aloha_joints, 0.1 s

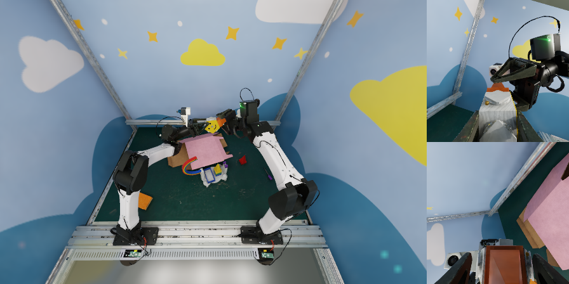R joints 16 98 103 -34 -25 71, 457 -105 344, 65 61 -45, -26 -38 -89, 64. L joints -24 123 87 70 50 -48, 452 -30 343, 19 -91 36, -94 -6 32, 38. Camera -52 -56 800, 63 -2 -78, -1 -100 2
[-0.419, 2.150, 1.519, 1.227, 0.872, -0.834, 0.41, 0.287, 1.716, 1.797, -0.600, -0.432, 1.246, 0.69]

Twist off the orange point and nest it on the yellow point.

[-0.419, 2.150, 1.519, 1.227, 0.872, -0.834, 0.00, 0.287, 1.707, 1.794, -0.603, -0.428, 1.246, 0.69]
